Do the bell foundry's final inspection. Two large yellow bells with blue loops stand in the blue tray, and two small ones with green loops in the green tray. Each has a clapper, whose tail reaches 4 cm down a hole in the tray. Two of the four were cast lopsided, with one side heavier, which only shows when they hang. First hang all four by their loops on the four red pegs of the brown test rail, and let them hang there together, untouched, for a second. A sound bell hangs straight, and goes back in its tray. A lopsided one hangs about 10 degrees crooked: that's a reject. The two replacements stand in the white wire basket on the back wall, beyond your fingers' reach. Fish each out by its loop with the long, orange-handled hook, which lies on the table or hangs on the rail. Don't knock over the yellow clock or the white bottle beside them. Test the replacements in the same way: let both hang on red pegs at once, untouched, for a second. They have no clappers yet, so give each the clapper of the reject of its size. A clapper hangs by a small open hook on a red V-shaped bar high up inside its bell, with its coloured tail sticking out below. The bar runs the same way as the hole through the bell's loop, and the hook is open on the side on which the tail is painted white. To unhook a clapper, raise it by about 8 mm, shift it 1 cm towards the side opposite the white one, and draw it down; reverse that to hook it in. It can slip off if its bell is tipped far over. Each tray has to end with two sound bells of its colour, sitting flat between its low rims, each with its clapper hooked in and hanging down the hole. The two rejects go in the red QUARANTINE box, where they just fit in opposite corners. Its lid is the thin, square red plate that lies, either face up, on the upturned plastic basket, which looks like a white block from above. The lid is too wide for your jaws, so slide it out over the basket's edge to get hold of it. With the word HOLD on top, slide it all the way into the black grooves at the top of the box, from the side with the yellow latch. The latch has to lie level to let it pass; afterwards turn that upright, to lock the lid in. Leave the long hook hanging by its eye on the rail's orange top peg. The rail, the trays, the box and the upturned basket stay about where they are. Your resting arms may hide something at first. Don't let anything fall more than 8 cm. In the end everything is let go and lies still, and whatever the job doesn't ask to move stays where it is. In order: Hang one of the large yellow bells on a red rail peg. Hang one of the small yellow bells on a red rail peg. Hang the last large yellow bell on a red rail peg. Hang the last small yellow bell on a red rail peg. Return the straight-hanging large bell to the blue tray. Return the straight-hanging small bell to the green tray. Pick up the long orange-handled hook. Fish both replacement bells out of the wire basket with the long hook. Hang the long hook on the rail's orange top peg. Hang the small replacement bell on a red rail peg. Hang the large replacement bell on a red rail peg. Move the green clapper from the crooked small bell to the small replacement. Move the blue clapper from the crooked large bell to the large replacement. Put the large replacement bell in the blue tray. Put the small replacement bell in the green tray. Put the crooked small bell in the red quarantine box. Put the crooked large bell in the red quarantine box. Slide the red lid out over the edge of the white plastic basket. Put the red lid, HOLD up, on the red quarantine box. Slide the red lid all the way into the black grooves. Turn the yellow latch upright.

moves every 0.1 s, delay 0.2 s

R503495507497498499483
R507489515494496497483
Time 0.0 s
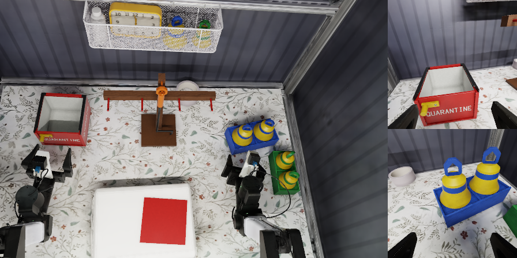C565 R577780354508535593599510487092 L422764350508499600599507492092

R509482523491494496491
R508476527490491496500
R504482523488490495500
R503489519486489495500
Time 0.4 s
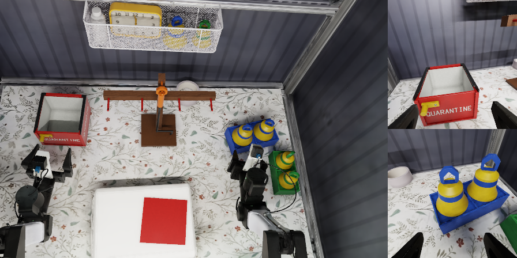C565 R580774361507539592599507489076 L422764350508499600599507492092

R499500509488491497500
R497506502490494498500
R496513497492496499500
R497511497494498500500
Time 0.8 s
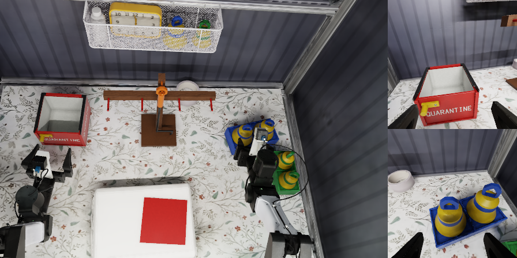C565 R582769366502546589600502496076 L422764350508499600599507492092

R498505500497498500500
R498502502
R499500503
R499498503
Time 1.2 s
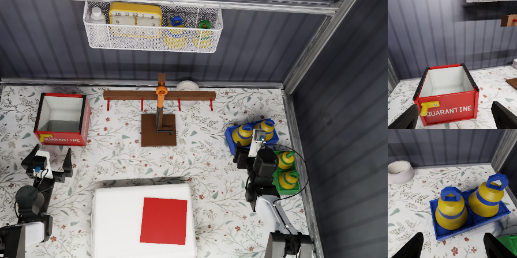C565 R581772365501550586600502498076 L422764350508499600599507492092

R500497502
R500498501
hold
hold
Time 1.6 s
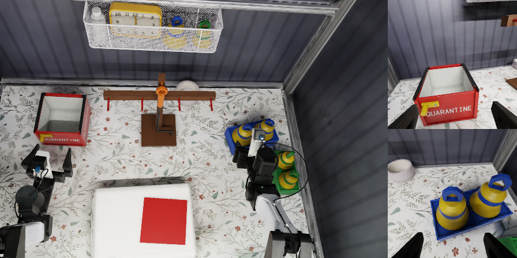C565 R581772365500551586600502499076 L422764350508499600599507492092

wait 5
R499503512
R498508523501500500500
R499514534
R500517537
R499514535503500499500
R499510531504500499500
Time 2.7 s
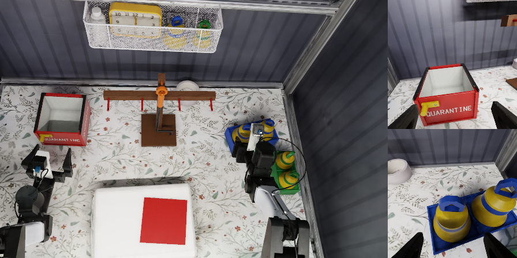C565 R581778374500552585600502499076 L422764350508499600599507492092

R498503520504500499500
R498498510504500500500
R498496504503500500500
R498496502
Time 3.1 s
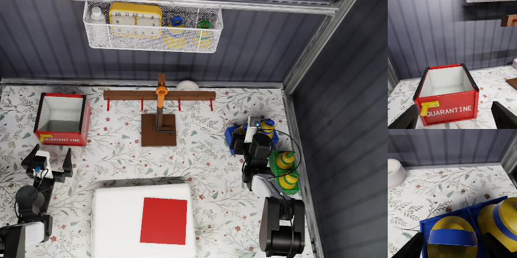C565 R581781381500551586600501499076 L422764350508499600599507492092

R498498502
R498498501
R498499501
hold
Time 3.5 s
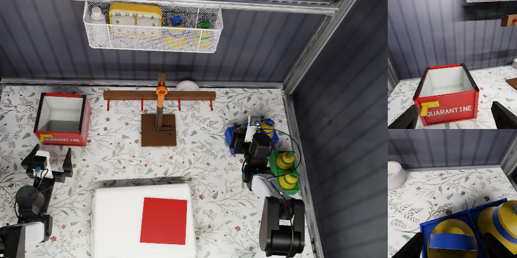C565 R581780382500550587600501499076 L422764350508499600599507492092

R500501500500501500460
R501502499500501500460
R501502499499501500460
R500502499499501500460
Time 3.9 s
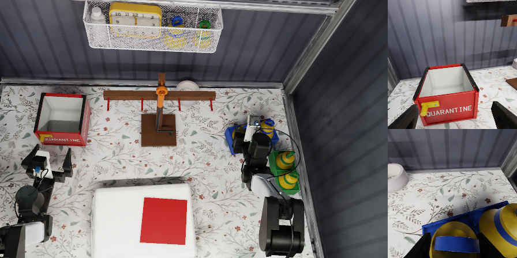C565 R580780382500549587600501500052 L422764350508499600599507492092

R500502499499501500460
R500502499499501500460
R500495499
R501488499
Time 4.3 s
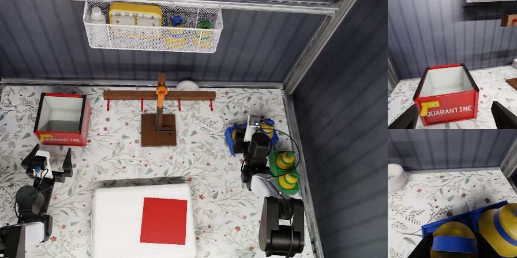C565 R580780382500549587600501499052 L422764350508499600599507492092

R501474499
R500460499
R500442498
R500426500504500499490
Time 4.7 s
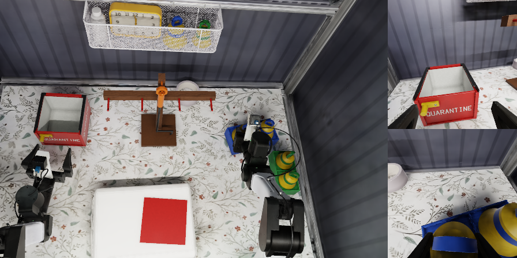C565 R580779381500553585600501499052 L422764350508499600599507492092

R487429499506498499490
R473442495505496500490
R465461492502495500490
R461471490501495501490
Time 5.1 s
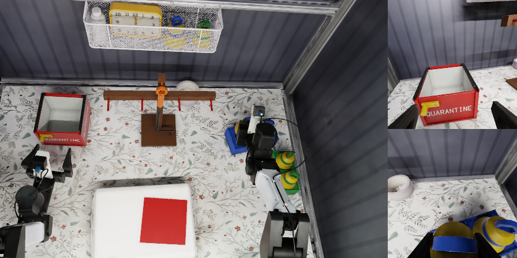C565 R577762382500550587600501500052 L422764350508499600599507492092

R463470491502496500490
R464464492505497501490
R464458494507497501490
R468457495508497501490
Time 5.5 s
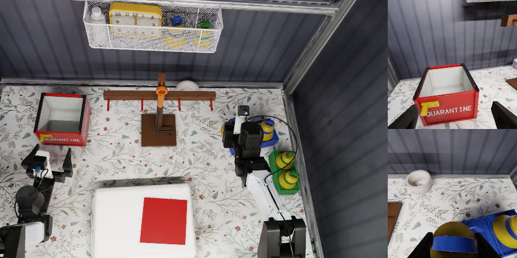C565 R562762378493555583600501508052 L422764350508499600599507492092

R473458496508498501490
R479462497507499501490
R487465498507500501490
R490466499507501502490
